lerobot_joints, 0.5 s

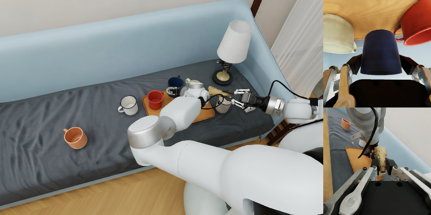R joints -49 37 -31 109 4 1 13, 445 -24 257, 71 67 -24, 66 -50 56, 21. L joints 11 -61 57 -76 96 -10 47, 652 123 117, 76 2 -65, 7 99 12, 88. Camera 12 406 974, 52 -17 -84, -31 -95 0
{"right_j1.pos": -48.7, "right_j2.pos": 37.1, "right_j3.pos": -31.3, "right_j4.pos": 109.1, "right_j5.pos": 4.4, "right_j6.pos": 1.3, "right_j7.pos": 13.4, "right_grip.pos": 21, "left_j1.pos": 11.1, "left_j2.pos": -61.0, "left_j3.pos": 57.1, "left_j4.pos": -75.8, "left_j5.pos": 95.7, "left_j6.pos": -9.5, "left_j7.pos": 46.7, "left_grip.pos": 89}

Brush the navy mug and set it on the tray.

{"right_j1.pos": -48.9, "right_j2.pos": 36.9, "right_j3.pos": -31.3, "right_j4.pos": 109.2, "right_j5.pos": 4.4, "right_j6.pos": 1.1, "right_j7.pos": 13.4, "right_grip.pos": 0, "left_j1.pos": 15.4, "left_j2.pos": -67.4, "left_j3.pos": 55.9, "left_j4.pos": -62.6, "left_j5.pos": 95.2, "left_j6.pos": -4.5, "left_j7.pos": 41.0, "left_grip.pos": 48}
